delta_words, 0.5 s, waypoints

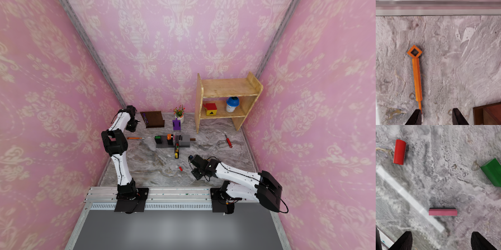R 68 830 247, -24 94 24, 71 1 70, 65. L -468 798 576, -28 95 11, 3 -10 99, 35. Camera 898, 0 79 62, 100 0 0

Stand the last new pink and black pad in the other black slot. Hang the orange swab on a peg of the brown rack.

R right 0 tipaway 0 open 1 L left 2 down 35 near 20 tipnear 6 ccw 2 tipright 2 open 1
